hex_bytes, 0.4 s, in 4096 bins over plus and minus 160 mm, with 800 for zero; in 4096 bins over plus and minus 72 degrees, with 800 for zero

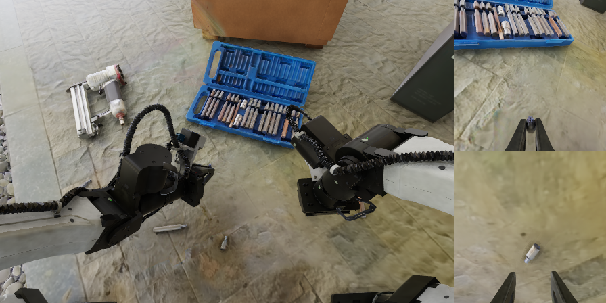R 192 501 153, 5 100 4, 100 -5 4, 36. L -44 490 230, 62 55 56, 77 -28 -57, 10. Camera 549, 0 87 50, 100 0 0

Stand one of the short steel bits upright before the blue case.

8177DB7EF76C8773179CA8E98FDA567DE95296EFFF
